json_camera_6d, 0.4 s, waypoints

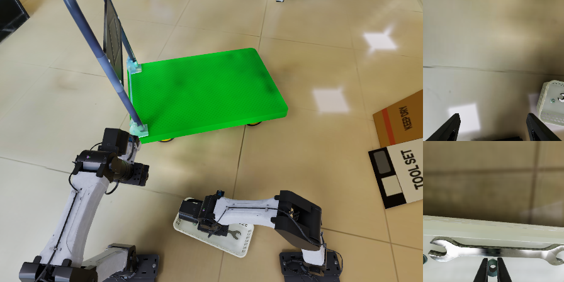R 16 320 876, 8 48 87, 97 17 -18, 12. L -253 114 786, 5 26 96, 99 13 -9, 74. Camera 931, 1 -56 -83
{"right": {"position": [0.016, 0.320, 0.876], "rotation": [0.233, -0.863, 0.449, 0.969, 0.167, -0.182], "gripper": 0.012}, "left": {"position": [-0.253, 0.114, 0.786], "rotation": [0.147, -0.957, 0.249, 0.988, 0.129, -0.087], "gripper": 0.074}}

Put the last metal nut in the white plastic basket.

{"right": {"position": [0.007, 0.320, 0.875], "rotation": [0.248, -0.847, 0.471, 0.968, 0.205, -0.141], "gripper": 0.032}, "left": {"position": [-0.253, 0.114, 0.786], "rotation": [0.147, -0.957, 0.250, 0.988, 0.129, -0.087], "gripper": 0.074}}
